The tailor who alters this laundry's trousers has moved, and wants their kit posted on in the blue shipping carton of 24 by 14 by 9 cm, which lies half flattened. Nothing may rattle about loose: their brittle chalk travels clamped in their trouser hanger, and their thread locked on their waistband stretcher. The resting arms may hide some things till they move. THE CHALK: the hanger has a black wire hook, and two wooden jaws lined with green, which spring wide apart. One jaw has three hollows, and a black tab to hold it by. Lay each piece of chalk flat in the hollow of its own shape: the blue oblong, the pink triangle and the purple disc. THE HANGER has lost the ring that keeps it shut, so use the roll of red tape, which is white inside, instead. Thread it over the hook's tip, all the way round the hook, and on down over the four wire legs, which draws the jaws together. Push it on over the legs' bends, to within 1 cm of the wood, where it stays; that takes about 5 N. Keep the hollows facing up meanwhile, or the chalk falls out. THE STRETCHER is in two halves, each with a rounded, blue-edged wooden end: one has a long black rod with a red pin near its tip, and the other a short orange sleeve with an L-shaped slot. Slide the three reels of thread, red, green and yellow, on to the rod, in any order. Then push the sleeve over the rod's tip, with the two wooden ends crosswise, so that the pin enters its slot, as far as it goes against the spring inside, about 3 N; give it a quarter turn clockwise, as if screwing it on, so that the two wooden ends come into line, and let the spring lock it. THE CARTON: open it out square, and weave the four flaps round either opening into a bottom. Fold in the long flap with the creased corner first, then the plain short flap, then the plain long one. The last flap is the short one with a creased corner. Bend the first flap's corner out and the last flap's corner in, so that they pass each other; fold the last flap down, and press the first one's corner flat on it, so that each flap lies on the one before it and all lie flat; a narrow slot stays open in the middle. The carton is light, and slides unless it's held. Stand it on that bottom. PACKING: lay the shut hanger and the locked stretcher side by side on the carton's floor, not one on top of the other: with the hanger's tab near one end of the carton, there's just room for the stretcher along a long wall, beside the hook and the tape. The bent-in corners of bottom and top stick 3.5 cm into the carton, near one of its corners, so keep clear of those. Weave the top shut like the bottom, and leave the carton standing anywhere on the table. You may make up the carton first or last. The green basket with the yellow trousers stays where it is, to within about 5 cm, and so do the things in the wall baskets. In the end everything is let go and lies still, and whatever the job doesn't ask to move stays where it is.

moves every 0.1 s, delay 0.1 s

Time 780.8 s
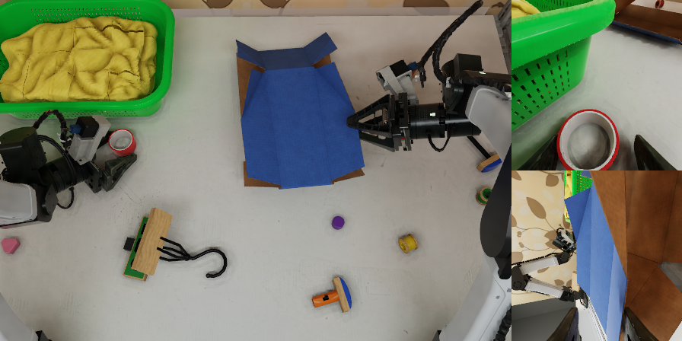C567 R538677346406533510534594507041 L435705352567540562569497428070

R496519498493498498494 L494499511502495503500
R494519499493497498500 L494498511502496503500
R493519498494497498500 L494498510502496503500
R496517499494498497500 L494498510502496503500
R499516498494499497500 L494498510502496503500
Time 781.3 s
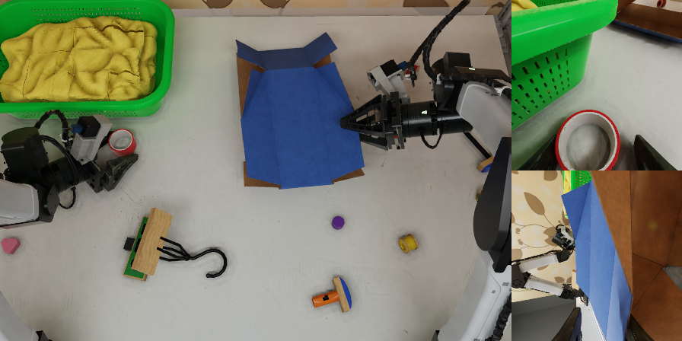C567 R535679347406533506534594507036 L435706352567540563569497428070

R502516498495500497500 L494498510502496503500
R502516498495500497500 L494498510502496503500
R502517498495500497500 L494498510502496503500
R502517498495500497500 L495498510502496503500
R502517498494500497500 L496498508502497502500
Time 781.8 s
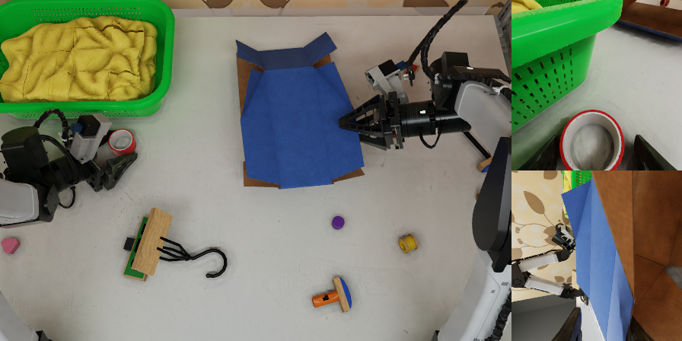C567 R535678347406533506534594507036 L434706353565540564571498429070

R502517498495500497500 L498498505
R502517498495500497500 L499498503
R502517498495500497500 L500498503
R502517498495500497500 L500498502
R502517498495500497500 L500498502
R502515498495500498500 L500498502
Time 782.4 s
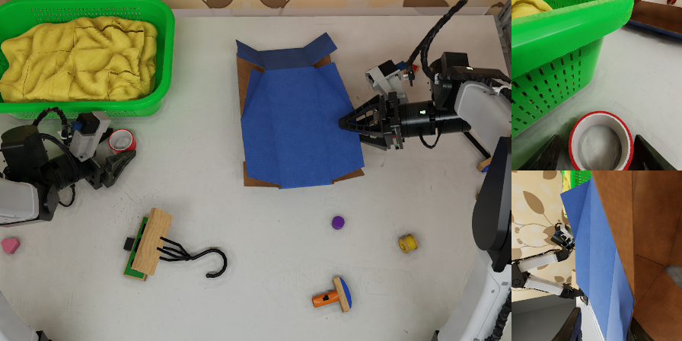C567 R535679347406534505534594507036 L433706354563541566572499431070

R502512498496500498500 L500498502
R501507498497500499500 L500498502
R501503498 L500498502
R501502499 L500499502
R501503499
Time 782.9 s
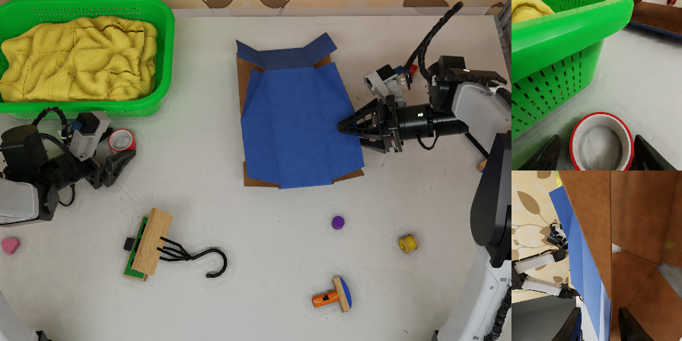C567 R535682346406535505535593505036 L433705354563541566572500431070

R501503498
R501502499
R501502499
R501502499
R501502499
R501502499
R501502499
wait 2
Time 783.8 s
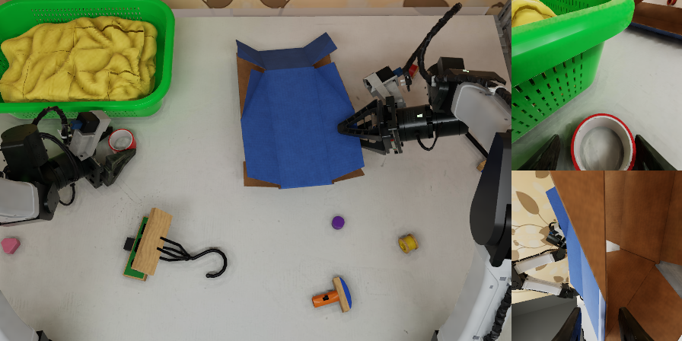C567 R535683346407535504536593503036 L433705355563540566572500431070

hold
L500500499500500500460
L500500499500500500460
L500500500500500500460
L500500499500500500460
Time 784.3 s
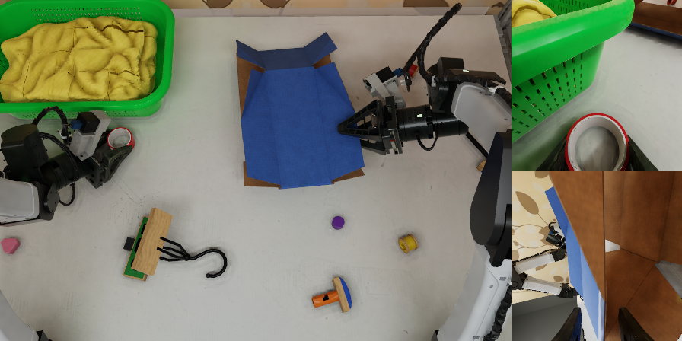C567 R535683346407536504536593503036 L433705355563540566572500431049

L500500499500500500460
L500500500500500500460
R500500500500500500465 L500485498498501502490
R500500500500500500465 L500470496497501505490
R500500500500500500487 L500469496497501505490
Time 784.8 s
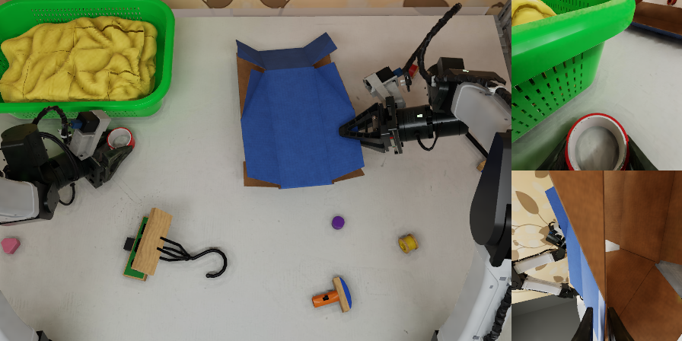C567 R535683346407536504536593503008 L433705354563542565572499431049

R497499498500503500500 L499470492494502510490
R494499495500507500500 L497482487488503515490
R490499491500511500500 L497491480483503519490
R487492492501514500499 L496493476481504521490
R485488497502517500499 L496497472480504522490
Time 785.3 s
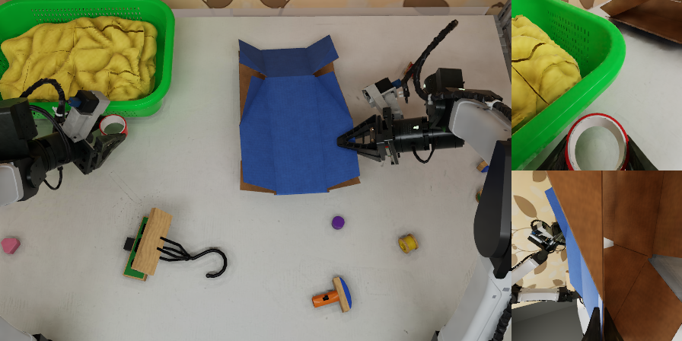C567 R533686342407536508536593500003 L433693355558554561570505429049

R484488501503519500499 L494501469478504523490
R483488503503521501499 L493501467478504523490
R483487506503523501499 L492500467478504523490
R482486508503525501499 L492498467479504523490
R482485510504527501499 L491498467480504523490
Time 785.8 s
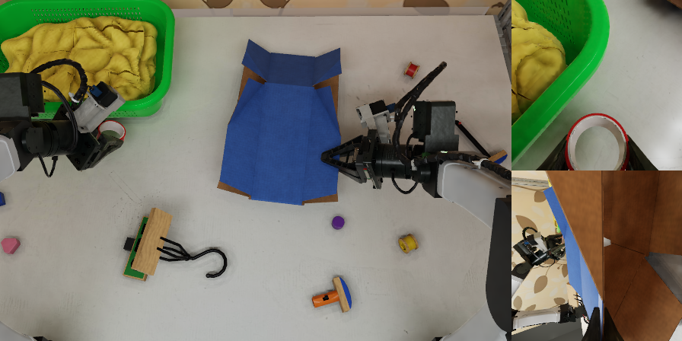C567 R526686336411538525537593492003 L432692350543579544565506425049

R482484511504529502499 L490500466479504523490
R484483512504531503499 L489502465479503524490
R485482514504532504499 L488506466478503524490
R485481516505533504499 L487510465476503524490
R486480518505534505499 L486513464476503524490
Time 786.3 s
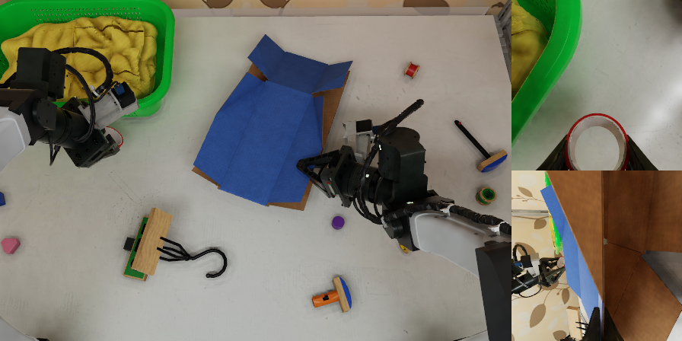C567 R515687333421541546537591482003 L432690345522594527559509420049

R488479518505535505499 L485511464476503524490
R490479519506536506499 L485510463477503524490
R492478520506536507499 L484508464477503525490
R494478523507536507499 L484510464477502525490
R494477526508536507499 L483511464477501525490
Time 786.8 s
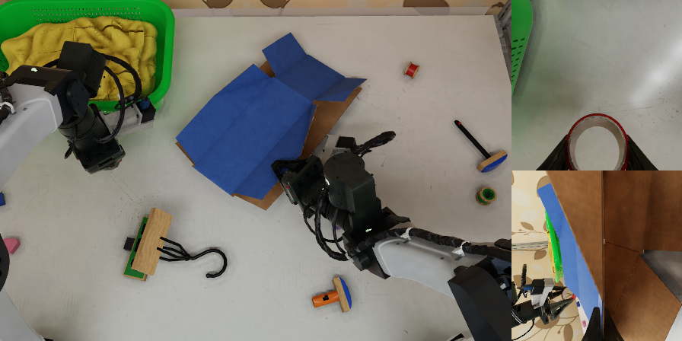C567 R505688334440544566534590471003 L431694339497600506552507415049

R494475529508535507499 L484518468480500520490
R495474529509534507499 L484523471484499516490
R501474524509527507499 L485517476488499511490
R501475522509525507499 L487514479491499508490
R499476521508525507499 L489513480492499505490
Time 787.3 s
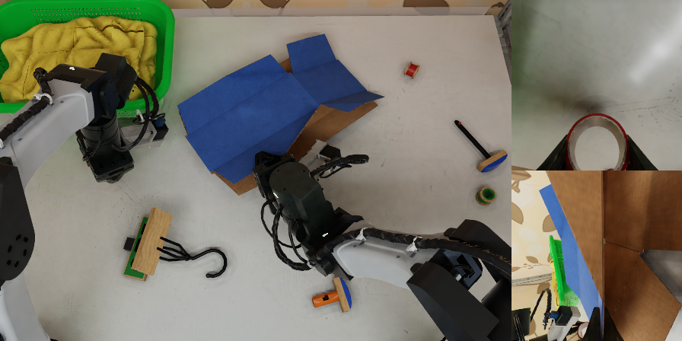C567 R500688340465544583524590463003 L429701335480598494550505413049

R494476522508526507499 L491511480492499504490
R494477521508524507499 L491509480492499504490
R500478516508520506499 L491506480492499504490
R504480514507519506499 L491504480492499504490
R503480513507517505499 L491504479491499504490
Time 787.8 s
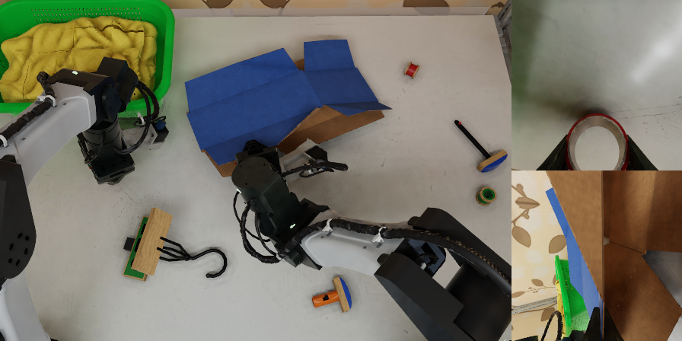C567 R496687345481542589517590461003 L429703336480598494550505413049

R500480513507516505499 L491504479491499504490
R501481510507513505499 L491503479491499504490
R501482509507513505499 L491503479491499504490
R501482510507513505499 L491503479491499504490
R500482510507513505499 L491503479491499504490
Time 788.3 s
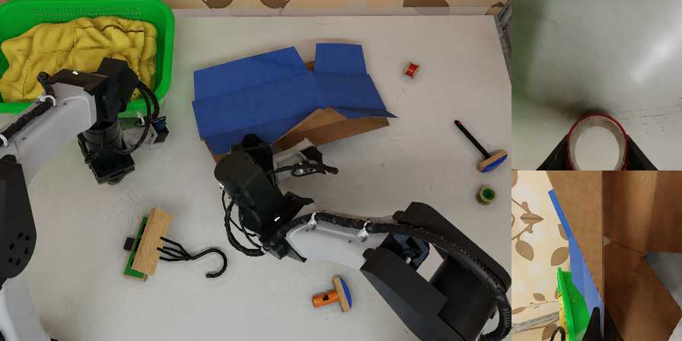C567 R495687348492541591513591460003 L429703336480598494550505413049

R501482508507511505499 L491503479491499504490
R503482505507509505499 L492503480492499504490
R503482504507507505499 L493503481492499503490
R502482503507506505499 L495503484493500502490
R502482503507505505499 L496503485494500502490
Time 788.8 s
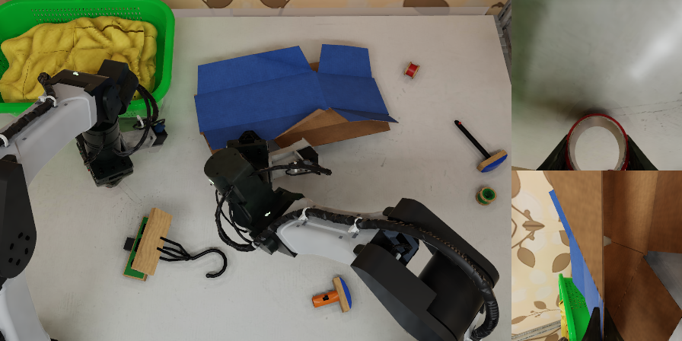C567 R495687349497541591511591460003 L428703334478597492550504414049

R501482504507505505499 L497502486494500501490
R501482503507505505499 L497502487494500501490
R501482503507505505499 L497503487494500501490
R501482503507505505499 L497502487495500501490
R501482503507505505499 L498502489495500501490
R501482504507505505499 L498502489495500501490
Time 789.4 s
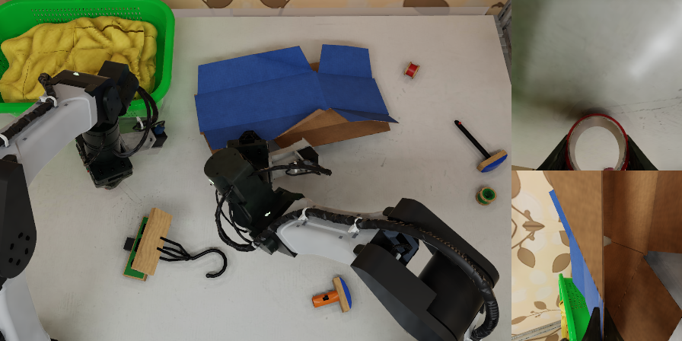C567 R495687349497541591511591460003 L428703333477597491550504414049

R501483504506505505499 L498502489495500501490
R500484504505503505499 L498502489496500501490
R499485504505503504499 L498502490496500501490
R498486503505502504499 L498502490496500500490
R499486503505502504499 L498502490496500500490
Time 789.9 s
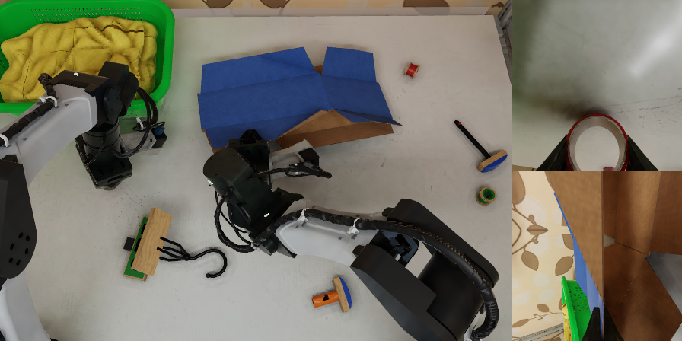C567 R496686349499539592509592461003 L428703333477597491550504413049

R498487503504502504499 L498502490496500500490
R498487503504501504499 L499502490496500500490
R498487503504501504499 L499502490496500500490
R498487503504501504499 L499502490496500500490
R498487503504501504499 L499502490496500500490
R498487503504501504499 L499502490496500500490
R498487503504501504499 L499502491496500500490
R498487503504501504499 L499502491496500500490
R498488503504501504499 L499502491496500500490
R499489502503501503499 L498502491496500500490
R499491502503501502499 L498502491496500500490
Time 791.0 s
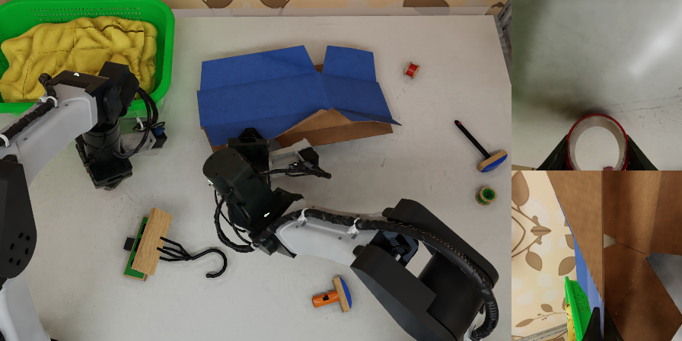C567 R495685350499538593507592463003 L428703333476597490550504413049

R499492501 L499502491496500500490
R499492501 L499502491496500500490
R499493501 L499502491496500500490
R499494501 L499502491496500500490
R499494500 L499502492497500500490
R499494500 L499502492497500500490
R499494500 L499502492497500500490
R499494500 L499502492497500500490
R499494501 L499502492497500500490
R499495501501500501540 L499502492497500500520
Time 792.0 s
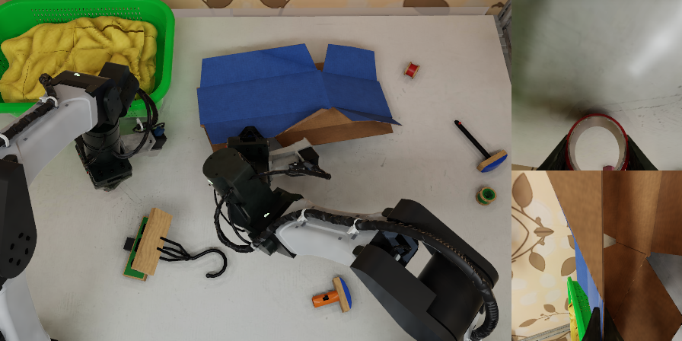C567 R496684350500536593506593464003 L428703332476597490550503413049

R499494501501500501540 L499502493497500500520
R499495500501500501528 L499502493497500500518
R499497500
R499497499 L502498501
R499498499 L502498501
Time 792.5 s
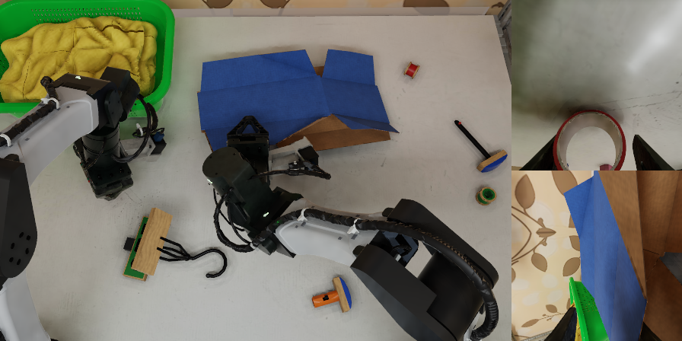C567 R495683350500535594505593465044 L427704330475596487550501413067

R499498499 L501498502
R499498499 L501498502
R499493485 L505484503
R499488471 L508469505
R501488470 L508467507
R508490464498498497500 L509464503504502493500
R516495462497497493500 L509465493504504488500
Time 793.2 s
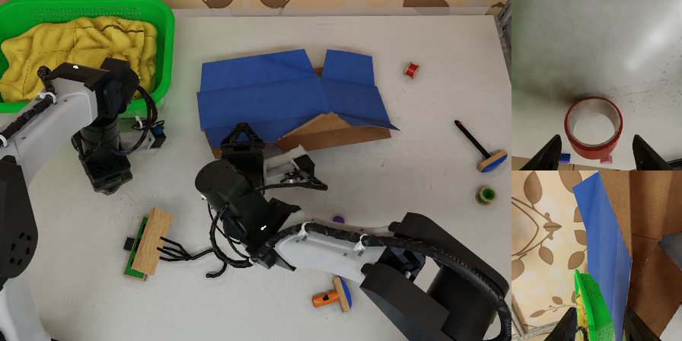C567 R493678344498533594504594467044 L428699331475596486550500413067

R523506464495493485500 L508465486506507482491
R526512469494490480500 L508466482508510477491
R529518477494487475500 L506473482509512475488
R528522478494484473500 L509481486510513473493
R525522478493482472500 L512486488512514472492
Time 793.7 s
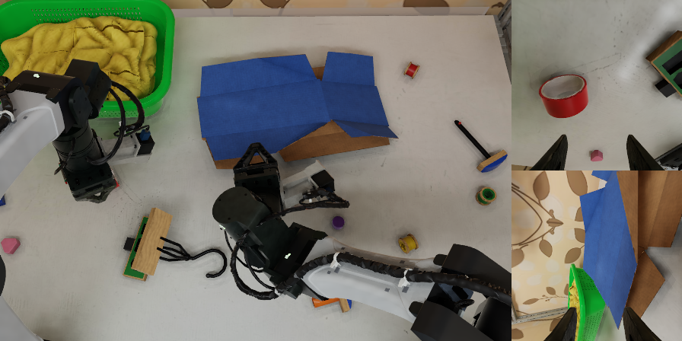C567 R501678332494536593524591467044 L428691321496599489543492410053

R523519480494481474500 L513487490513515471495
R522517481494481475500 L514488491514515471494
R523519480494481474500 L515488493515516471500
R523521479493480474500 L515491491516516471500
R523523478493480473500 L515492491516516471500
